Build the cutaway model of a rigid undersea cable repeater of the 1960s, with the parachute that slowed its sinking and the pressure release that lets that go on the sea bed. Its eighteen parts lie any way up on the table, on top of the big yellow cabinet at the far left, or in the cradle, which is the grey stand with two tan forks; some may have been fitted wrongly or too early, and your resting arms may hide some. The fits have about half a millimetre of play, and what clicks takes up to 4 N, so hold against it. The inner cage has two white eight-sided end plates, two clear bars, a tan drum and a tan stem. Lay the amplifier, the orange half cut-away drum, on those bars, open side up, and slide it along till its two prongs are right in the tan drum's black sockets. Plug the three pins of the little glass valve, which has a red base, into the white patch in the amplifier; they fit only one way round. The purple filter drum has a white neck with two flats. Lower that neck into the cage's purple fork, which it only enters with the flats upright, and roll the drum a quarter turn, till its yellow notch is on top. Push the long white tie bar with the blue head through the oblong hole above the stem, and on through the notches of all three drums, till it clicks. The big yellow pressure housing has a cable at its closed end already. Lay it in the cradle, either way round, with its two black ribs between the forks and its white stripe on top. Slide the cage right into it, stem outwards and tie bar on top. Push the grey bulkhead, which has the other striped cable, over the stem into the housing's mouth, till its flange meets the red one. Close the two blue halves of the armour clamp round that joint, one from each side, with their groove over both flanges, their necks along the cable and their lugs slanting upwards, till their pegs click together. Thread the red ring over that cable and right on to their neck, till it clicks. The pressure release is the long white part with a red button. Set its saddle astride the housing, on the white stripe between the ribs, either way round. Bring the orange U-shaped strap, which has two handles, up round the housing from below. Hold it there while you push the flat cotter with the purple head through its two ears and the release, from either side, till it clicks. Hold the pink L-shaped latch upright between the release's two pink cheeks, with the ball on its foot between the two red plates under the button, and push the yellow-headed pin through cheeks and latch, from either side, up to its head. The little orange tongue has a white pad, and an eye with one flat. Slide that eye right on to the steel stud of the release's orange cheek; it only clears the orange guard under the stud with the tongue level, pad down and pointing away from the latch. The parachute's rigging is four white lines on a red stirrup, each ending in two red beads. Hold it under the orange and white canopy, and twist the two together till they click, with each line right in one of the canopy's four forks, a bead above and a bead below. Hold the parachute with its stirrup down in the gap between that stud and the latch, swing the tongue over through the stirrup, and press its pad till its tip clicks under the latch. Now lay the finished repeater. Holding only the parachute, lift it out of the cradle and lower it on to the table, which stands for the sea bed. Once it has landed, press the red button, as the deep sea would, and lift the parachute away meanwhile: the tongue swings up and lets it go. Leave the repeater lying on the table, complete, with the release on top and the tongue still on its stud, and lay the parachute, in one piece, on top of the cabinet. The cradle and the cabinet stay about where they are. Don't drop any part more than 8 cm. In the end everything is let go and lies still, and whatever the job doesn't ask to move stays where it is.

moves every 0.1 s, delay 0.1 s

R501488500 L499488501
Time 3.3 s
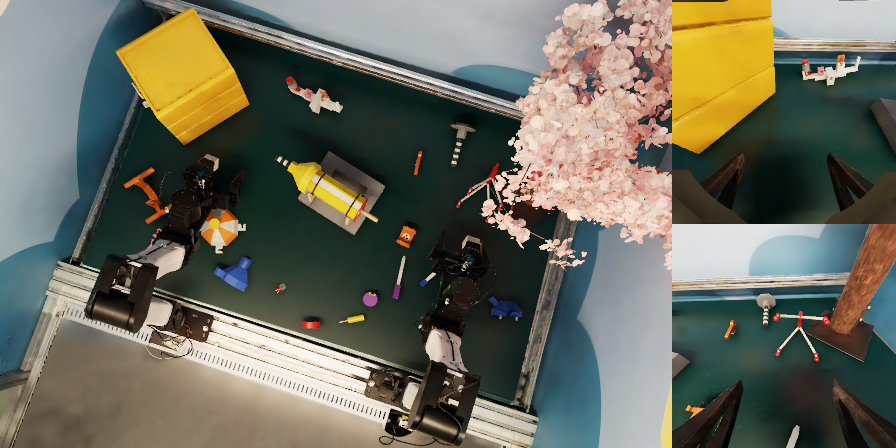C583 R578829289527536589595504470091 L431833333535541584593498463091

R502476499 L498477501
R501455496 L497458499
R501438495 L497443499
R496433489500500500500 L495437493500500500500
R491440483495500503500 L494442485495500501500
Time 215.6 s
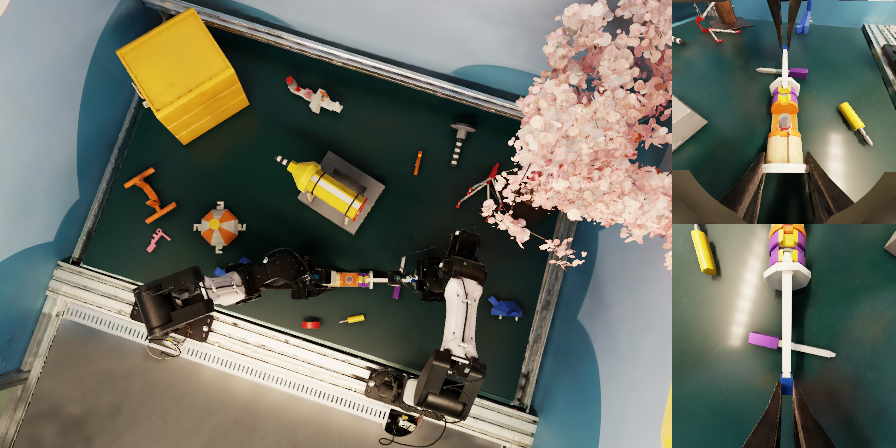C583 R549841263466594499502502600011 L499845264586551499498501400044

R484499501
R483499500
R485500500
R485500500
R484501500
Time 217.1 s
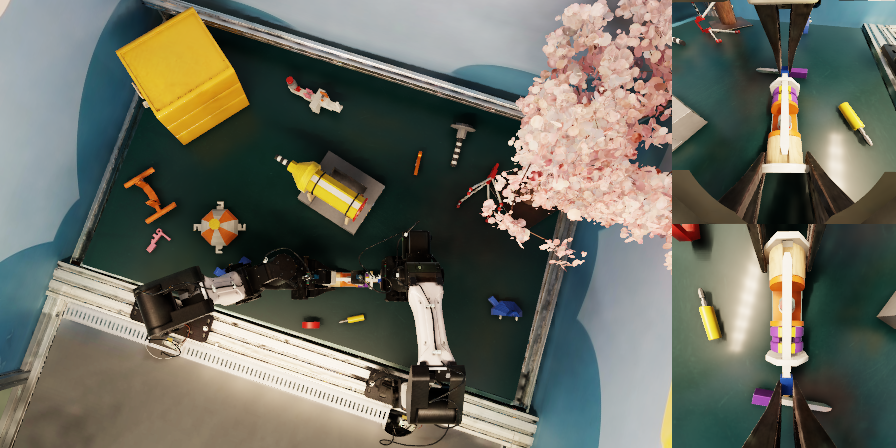C583 R528840264468595499503502600011 L499845264586551499498501400044

R487499501501499504490 L505493500500500496490
R489498501501499505490 L507490500501501495490
R488497501501498506490 L509487501501501494490
R486497501500498507490 L510486500501501494490
R484496501500498508490 L511483500502501493490
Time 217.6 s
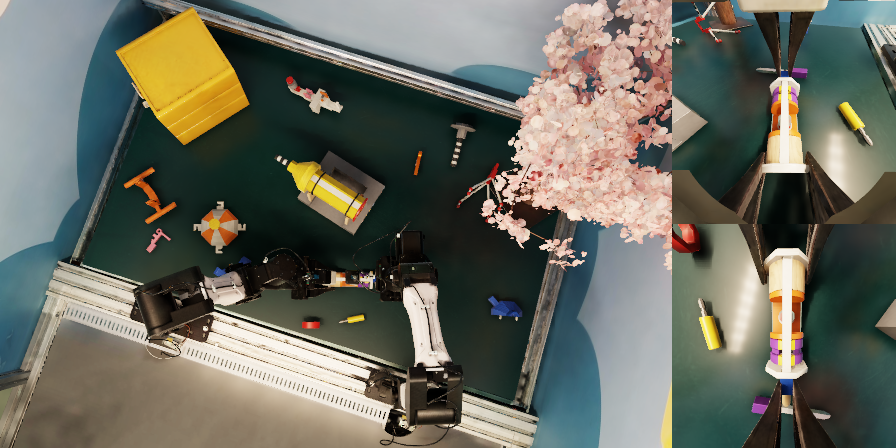C583 R526840264468595499503502600011 L499845264586551499498501400044

R481495501501497509490 L513481501502501492490
R479494501501497511490 L514479501502502491490
R479494501501497510490 L514479501502502491490
R480494501501497510490 L514479501502502491490
R480495501501497510490 L514479501502502491490
R480495501501497510490 L514479501502502491490
R480495501501497510490 L514479501502502491490
R480495501501497510490 L514479501502502491490
R480495501501497510490 L514479501502502491490
R480495501501497510490 L514479501502502491490
R480495501501497510490 L514479501502502491490
R480495501501497510490 L514479501502502491490
R484496500500498508490 L511483501502501493490
R487496500500498507490 L509487500501501494490
R490497500500498505490 L507489500501501495490
R490497500500498505490 L507490500501501495490
R492498500500499504490 L505492500501501496490
R494498500500499503490 L504494500500500497490
R497499500500499502490 L502497500500500498490
R499499500500500501490 L500500500500500499490
R500500500
R500500500500500500522
R500500500500500500522
R500500500500500500518
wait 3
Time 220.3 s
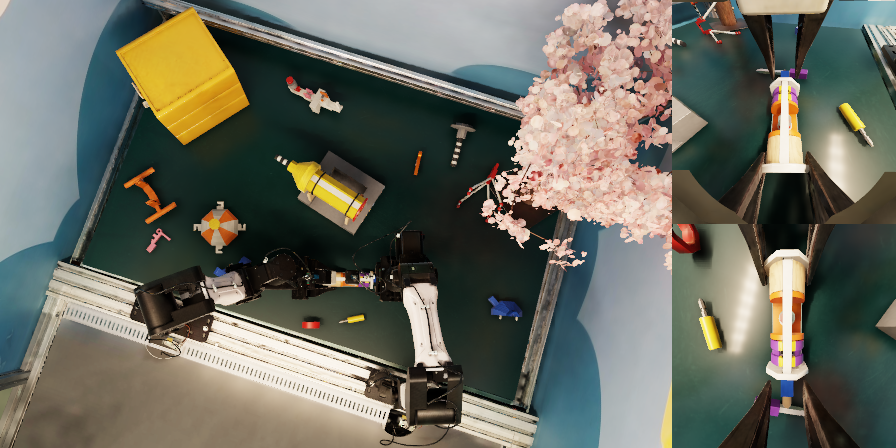C583 R526840264468595499503502600032 L499845264586550499498501400044

hold
hold
hold
hold
L500501500499500501522
L500501500499500501522
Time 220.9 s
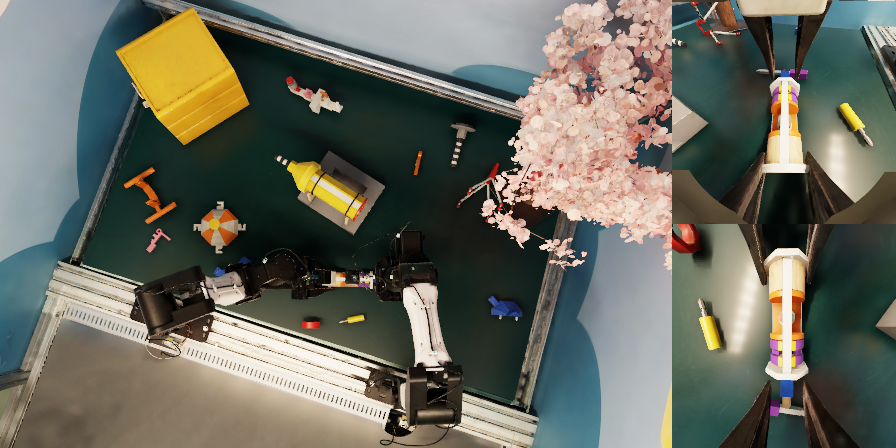C583 R526840264468595499503502600032 L499845264587550499498502400044

L500501499499500501520
L499502499
L499502499
L499502500
L499502499
L499502499
hold
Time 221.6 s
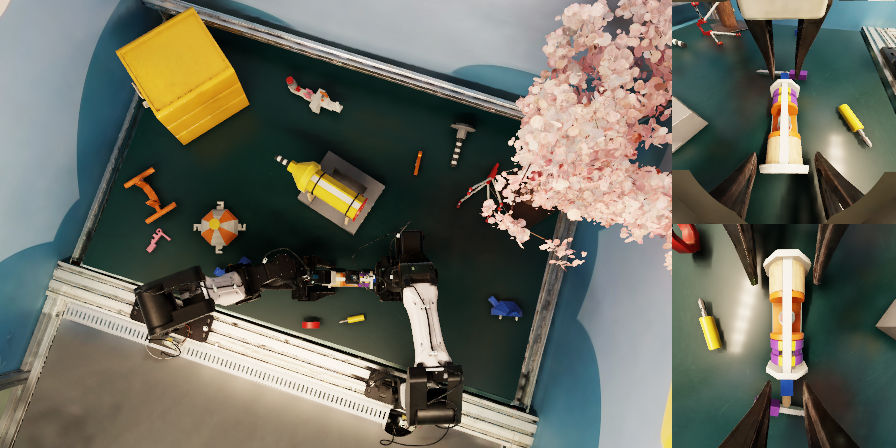C583 R526840264468595499503502600032 L499845264587550499498501400064

hold
hold
L501498501
L501497501
L501497501
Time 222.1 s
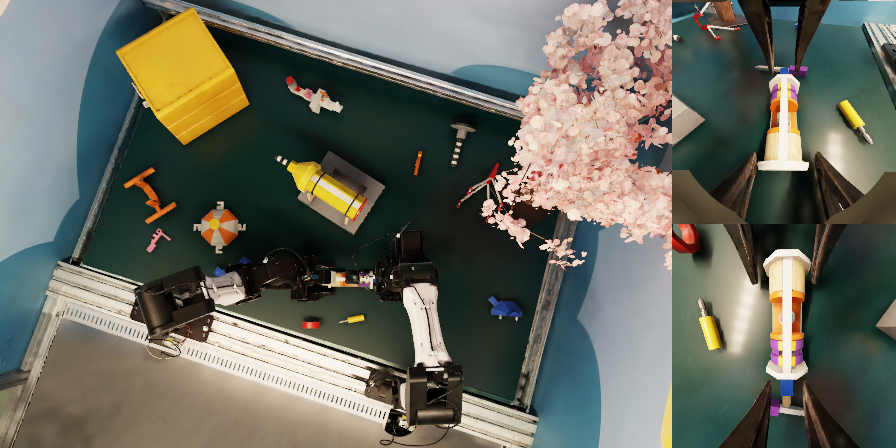C583 R526840264468595499503502600032 L498845263586551499498500400064

L501497500
L501497500
L501498500
L501498500
L501498501
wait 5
R504490500 L490494500
R508481500 L480487500
R512474499498499505500 L478475501499500501500
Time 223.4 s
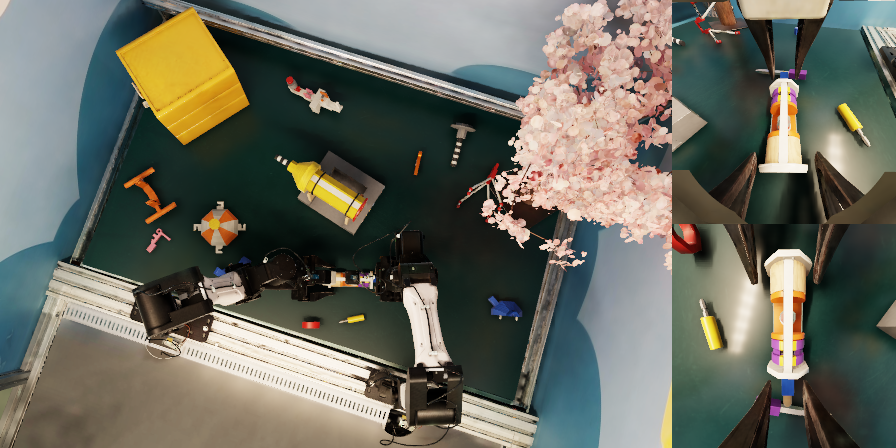C583 R526840263468595498503503600032 L498843263587550499498501400064

R515471500498498509500 L478472503498499503500
R514476497497498511500 L483479503498499506500
R511484494496496514500 L483490513496494510500
R508490493496496516500 L484498526494489514500
R506494495497496516500 L484503530494487514500
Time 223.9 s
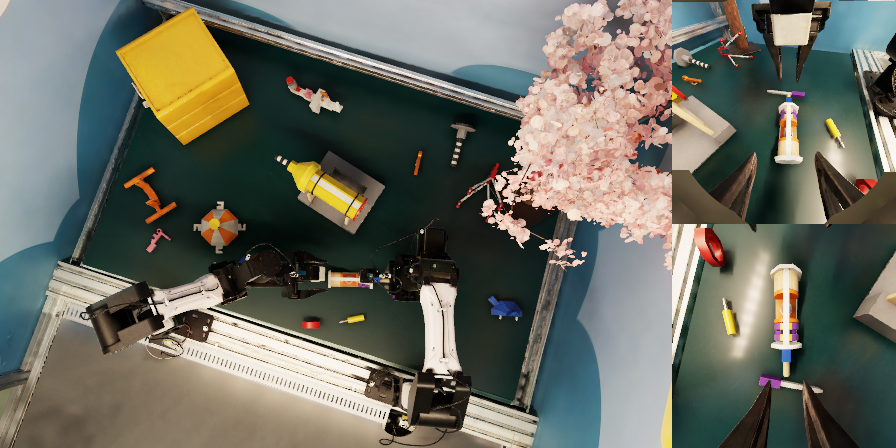C583 R531830264458591498503503600032 L494827267588547502501501400064

R507504497498497517500 L481503533494485514500
R507510499500497518500 L477504534493483515500
R507512500500498516500 L479504531494484514500
R507516499502499517500 L476500532494483513500
R506520497503500518500 L472499531493483513500
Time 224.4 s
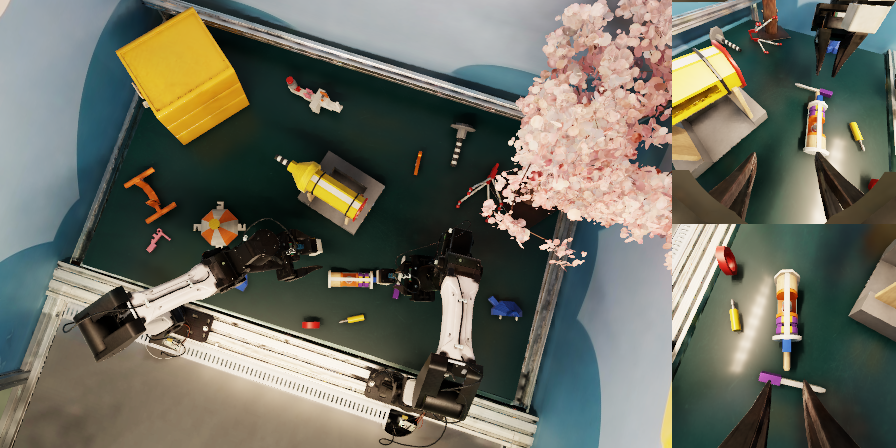C583 R536832264443582498502504600032 L489823279581557514519496402064

R506520497503501517500 L472500528494484512500
R503515500502500512500 L470497527494483512500
R499507501502499507500 L467496525493483512500
R497503501502499504500 L467497523493484512500
R498503499500499503500 L463494522493483512500
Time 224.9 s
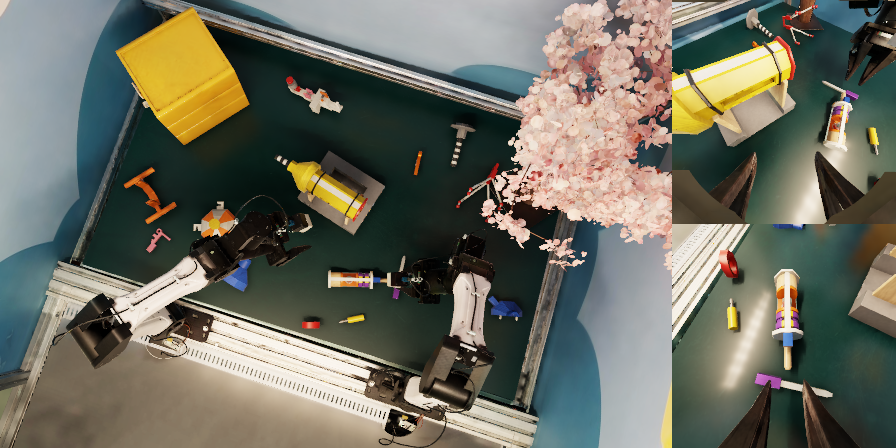C583 R538836263432573501503501600032 L480818291572565525538493408064

R498504498499499503500 L460494519493483512500
R499504498498500503500 L462495516493484512500
R499504498498500502500 L459494514493483512500
R499504498 L456493511493483512500
R500502498 L456494509493483512500
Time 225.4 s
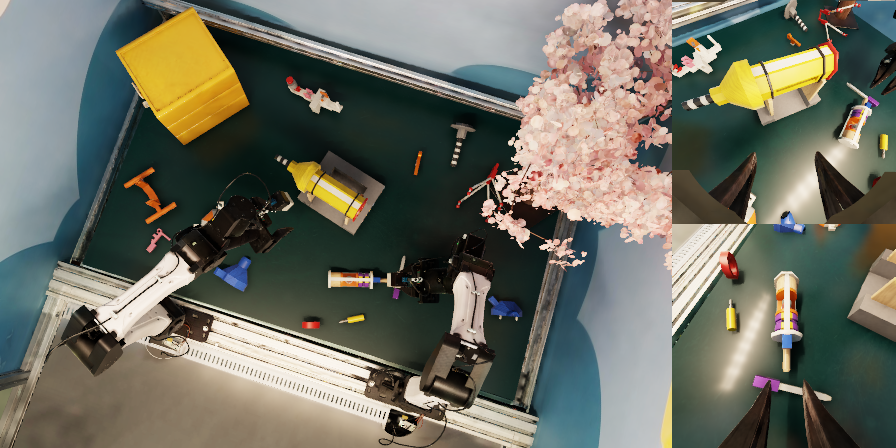C583 R537837263431572501502500600032 L470811298561572533554493416064

L454492506493483512500
L453492503492483512500
L453493501492483511500
L451493498492483511500
L450492494491483512500
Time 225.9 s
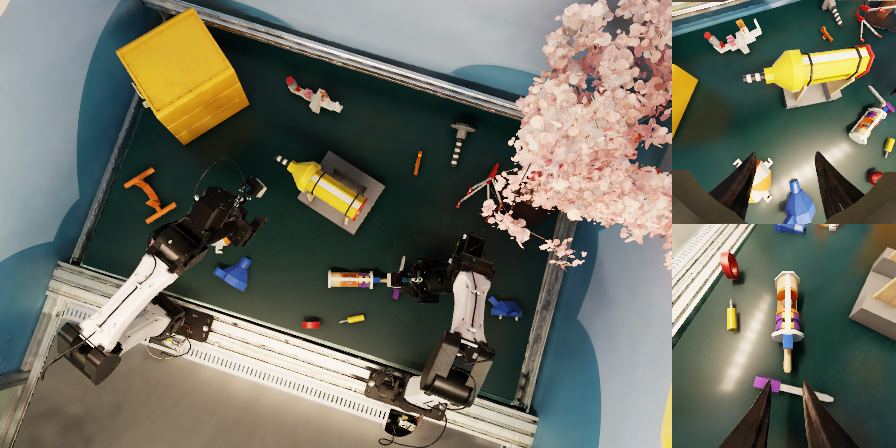C583 R537837263430572501502500600032 L455804302548579539570493429064

L450492492491483512500
L450491489491483512500
L451494485491484511500
L455496484491486511500
L461498485492488510500
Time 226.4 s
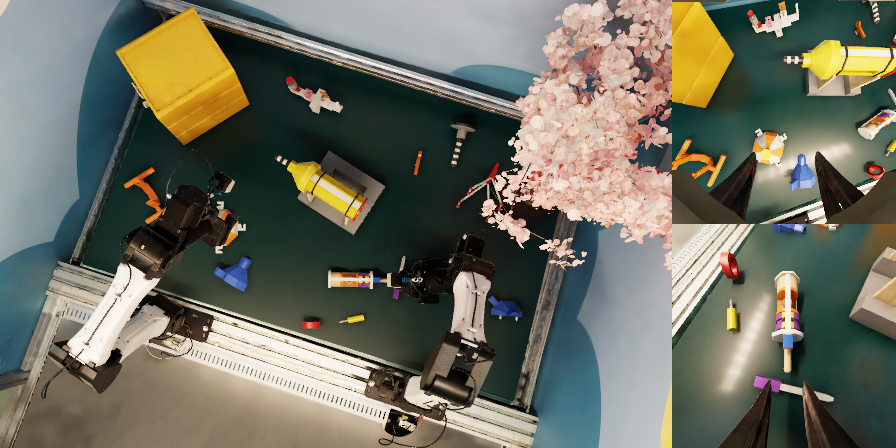C583 R537837263430572501502500600032 L438796300532585542584495445064

L473502489493492508500
L477507490493493507500
L479510490494493507500
L479509491495493507500
L481509492496494506500
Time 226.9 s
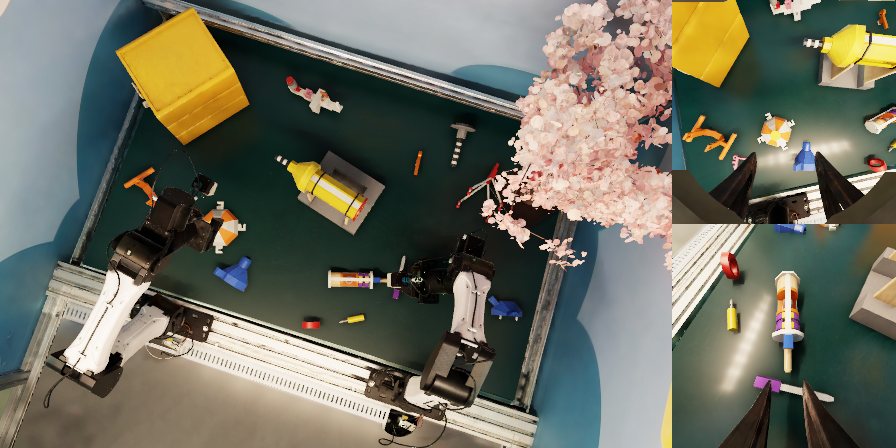C583 R537837263430571501502501600032 L430795296525588540588497453064

L481511493496494506500
L482512494495494506500
L483514493495494506500
L483516492494494507500
L485515493494495506500
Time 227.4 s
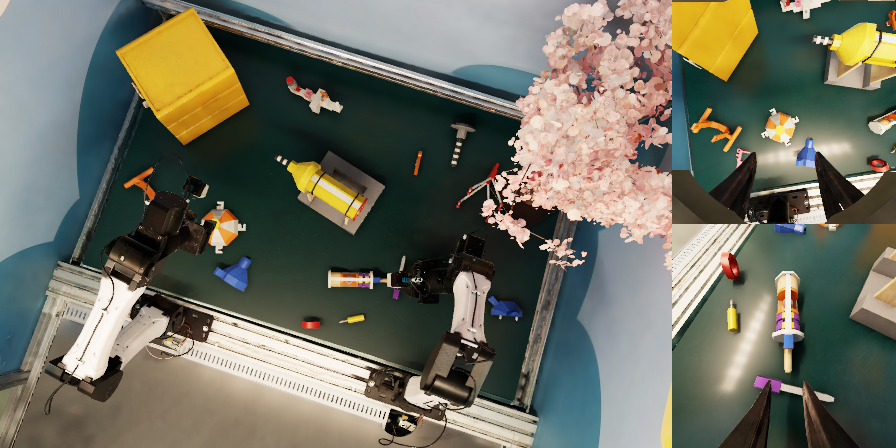C583 R537837263430571501502501600032 L427794295522588541590498457064

L487515494495496506500
L489514496495497505500
L491514496495497505500
L491513496495498505500
L492513496495498505500
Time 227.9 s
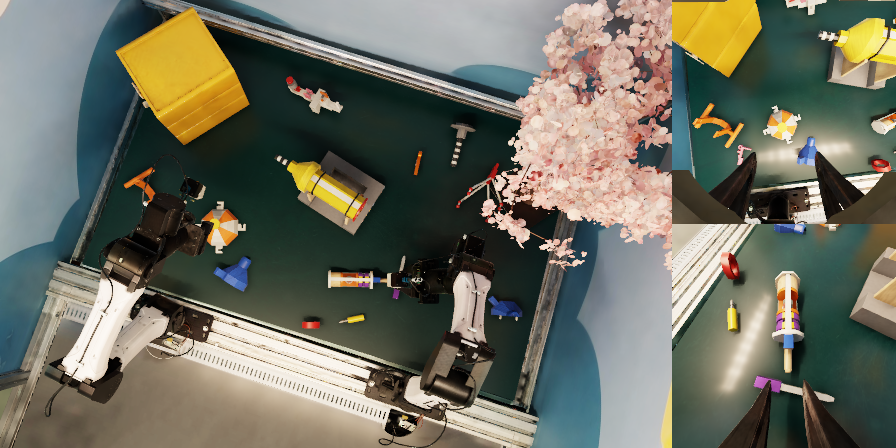C583 R537837263430571501502501600032 L425795294520589541591498459064

L493511497496498505500
L495508498497499504500
L497505500
L499502500
hold
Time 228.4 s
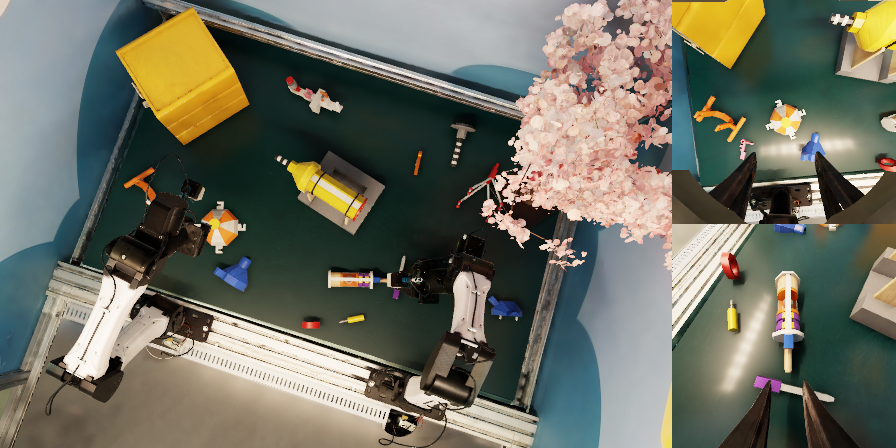C583 R537837263430571501502501600032 L423798293516591538592501460064

hold
hold
R494506501
R490511502
R490511503
R489510507
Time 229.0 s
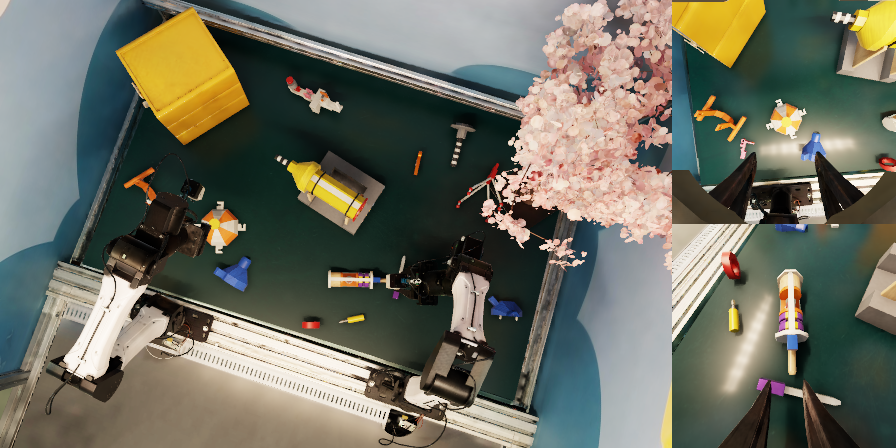C583 R536839262430571500502503600032 L423798293515591537592501460064

R490509509
R490509509
R491508508
R491507508
R492505508
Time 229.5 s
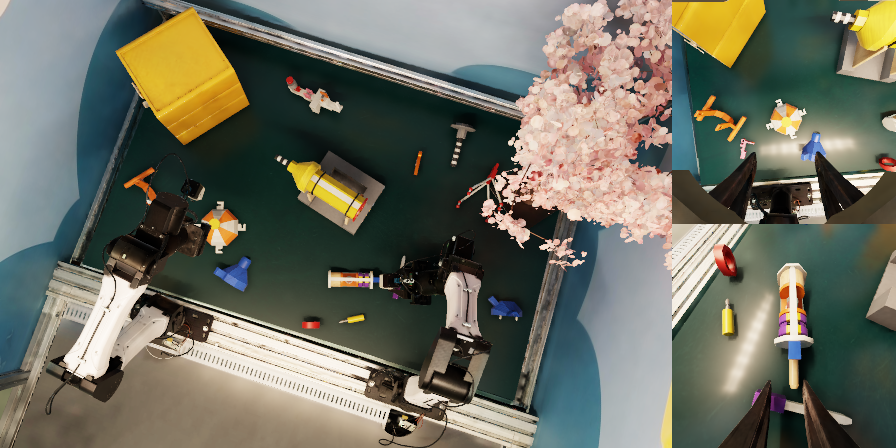C583 R533843262431572499502503600032 L423798293515591537592501460064

R491505508
R491505508
R492504507
R494502507
R495500507
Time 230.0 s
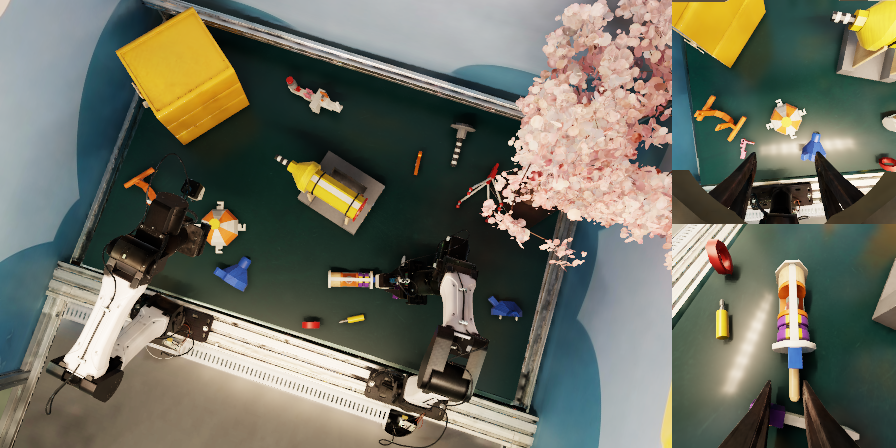C583 R531845262431572499502503600032 L423798293515591537592501460064

R496500507
R495500506
R496499505
R498499503
hold
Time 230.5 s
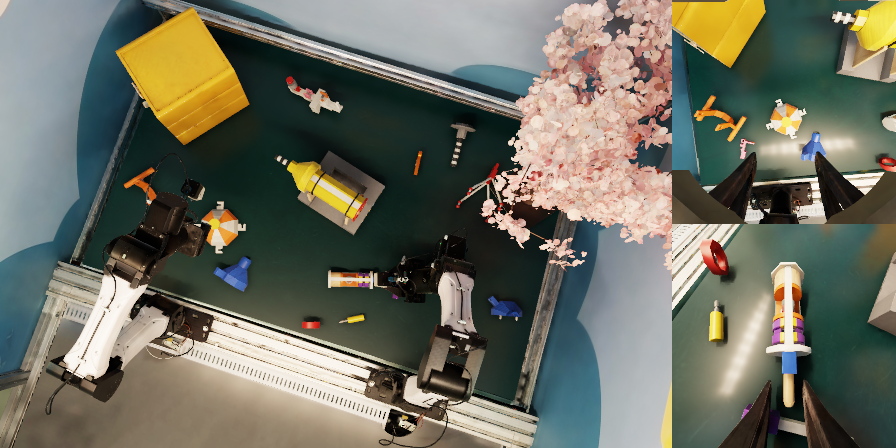C583 R530845263430572501502501600032 L423798293515591537592501460064

hold
hold
R500500500500499500468
R500500500500499500468
R500500500500499500487
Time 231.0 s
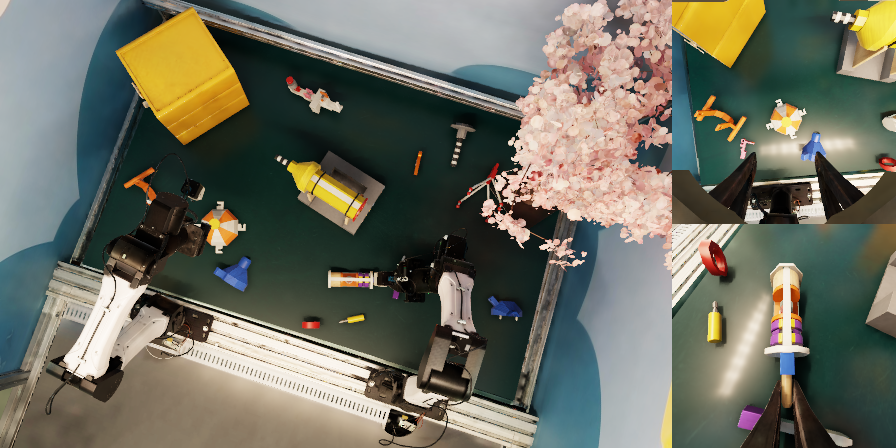C583 R530845264430572501502501600011 L423798293515591537592501460064

R500500500500499500491
R500500500500499500491
R500500500500499500491
hold
hold
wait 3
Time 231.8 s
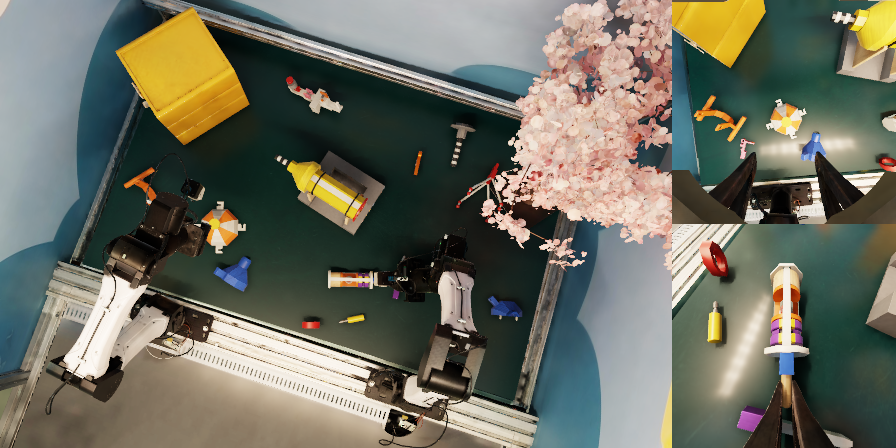C583 R530845264430571501502501600010 L423798293515591537592501460064

R501488500 L509502507503506502500
R502476500499501500491 L517505515506512504500
R503463495 L523506520509516506500
R504453490 L525506522511518507500
R504453486 L520505520511515506500
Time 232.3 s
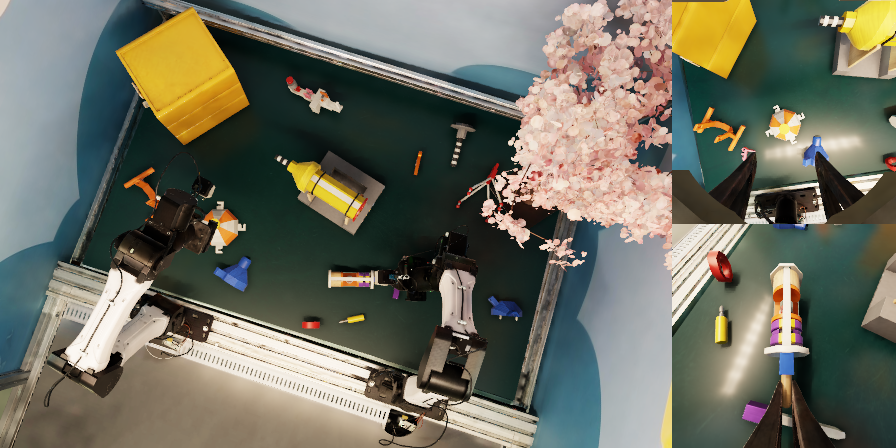C583 R530840264430571499501503600010 L428799297517591539587505451064

R511453494501508500491 L521507519511515507500
R519456502500515500491 L523509519511516508500
R519464506500515500491 L521509516510513507500
R521465512500519500491 L522509516511514507495
R523466516500521500491 L525508517512515507495
